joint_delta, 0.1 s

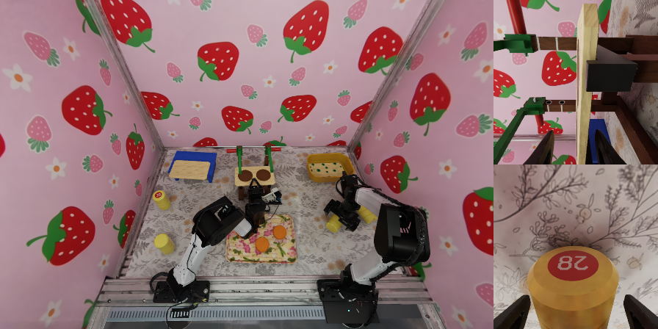R joints -8 95 54 -49 0 37, 264 -346 30, 0 0 -100, -71 -70 0, 94. L joints -49 128 54 74 -53 90, 416 28 113, 100 6 0, 0 0 -100, 42. Camera -116 63 893, 64 0 -77, -1 -100 0

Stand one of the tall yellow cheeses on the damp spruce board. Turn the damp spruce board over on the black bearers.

R500500500500500500501 L505516513500513500499
